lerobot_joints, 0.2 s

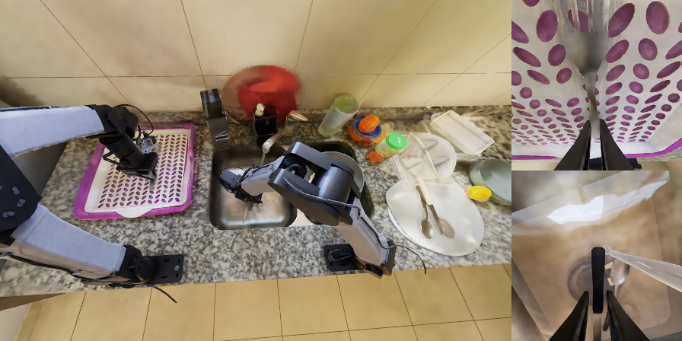R joints 57 140 78 -24 15 73, 253 2 -130, 24 -10 -97, -31 -95 2, 26. L joints 7 107 68 -58 0 8, 288 352 29, -15 0 -99, -2 -100 1, 13. Camera 49 12 562, 42 -5 -91, -5 -100 3
{"right_j1.pos": 56.5, "right_j2.pos": 140.3, "right_j3.pos": 77.8, "right_j4.pos": -23.7, "right_j5.pos": 15.0, "right_j6.pos": 73.5, "right_grip.pos": 29, "left_j1.pos": 7.2, "left_j2.pos": 107.2, "left_j3.pos": 68.0, "left_j4.pos": -58.2, "left_j5.pos": -0.2, "left_j6.pos": 8.0, "left_grip.pos": 14}

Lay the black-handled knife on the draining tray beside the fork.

{"right_j1.pos": 56.5, "right_j2.pos": 141.6, "right_j3.pos": 78.0, "right_j4.pos": -22.2, "right_j5.pos": 14.2, "right_j6.pos": 73.2, "right_grip.pos": 28, "left_j1.pos": 7.2, "left_j2.pos": 107.2, "left_j3.pos": 68.0, "left_j4.pos": -58.2, "left_j5.pos": -0.2, "left_j6.pos": 8.0, "left_grip.pos": 0}
